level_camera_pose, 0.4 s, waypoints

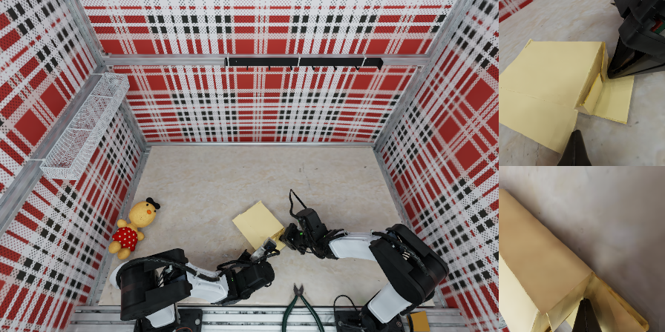R 123 896 362, -56 77 32, 67 64 -36, 0. L 34 861 304, 31 53 79, 80 31 -52, 0. Camera 911, 0 78 62, 100 0 0
R531724340444577532567564464000 L508715326531553579580531448000

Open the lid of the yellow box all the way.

R535729337451583528572556459000 L513705329534550580581528448000
